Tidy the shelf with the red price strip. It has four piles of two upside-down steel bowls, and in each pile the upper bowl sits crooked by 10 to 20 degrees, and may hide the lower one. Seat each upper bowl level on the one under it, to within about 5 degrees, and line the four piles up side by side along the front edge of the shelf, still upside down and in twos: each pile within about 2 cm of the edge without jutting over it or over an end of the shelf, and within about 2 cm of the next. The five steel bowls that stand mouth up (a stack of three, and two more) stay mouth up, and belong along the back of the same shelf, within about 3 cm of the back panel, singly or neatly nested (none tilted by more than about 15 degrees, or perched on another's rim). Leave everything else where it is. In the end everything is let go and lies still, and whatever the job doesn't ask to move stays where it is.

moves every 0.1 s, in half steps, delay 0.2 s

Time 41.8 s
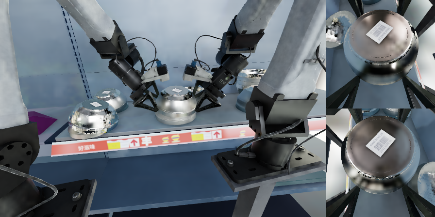C524 R525549366438577513505487599092 L492548366563577508496513401091

R456468509489494529500 L553474497485510469500
R455466501495494530500 L553474488491510470500
R456468499495494530500 L553474488491510470500
R456468499495494530500 L553476487491510470500
R456468499495494530500 L553476487491510470500
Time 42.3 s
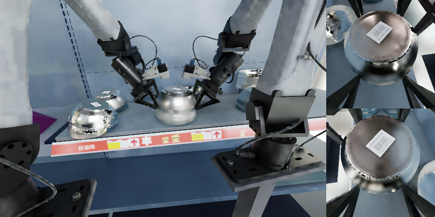C524 R525549367438578505505498600092 L492548368563577500496503400091

R456468499495494530500 L553476487491510470500
R456468499495494530500 L553476487491510470500
R455480488493494527500 L550494480489510470500
R455494478489494527500 L549514474487510469500
R455498478489494527500 L549516472487510469500
R453500476489494529500 L548516467485510471500
R467502480488496520500 L526522476485506483500
R481506483488498510500 L507532483487500496500
R496506485490498509500 L498530486488500498500
R512506488491500505500 L486528488489498502500
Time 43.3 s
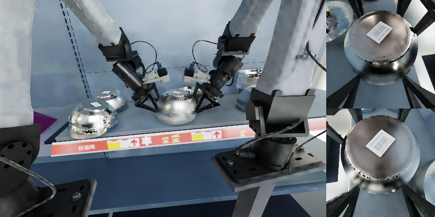C524 R525552367439579504505499600092 L492551367564576499496502400091

R556476483490518498500 L488526478490482500500
R596444482491538490500 L491526468490466500500
R629420495501550482500 L515522468486470502500
R639410505505554472500 L542510479486480502500
R645414506501554468500 L573512490488488502500
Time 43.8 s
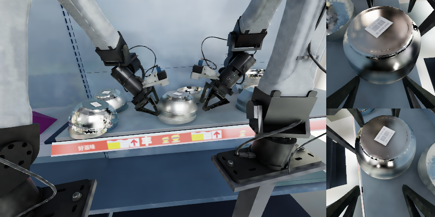C524 R534547361439579505520509598092 L492553366565576504504503400091

R648416498497554467500 L590514495489492502500
R653418493495556467500 L599514502489494502500
R654416489493558468500 L600520511489492502500
R630430489494540475500 L597524512489492502500
R605444489495522483500 L597526514491492505500
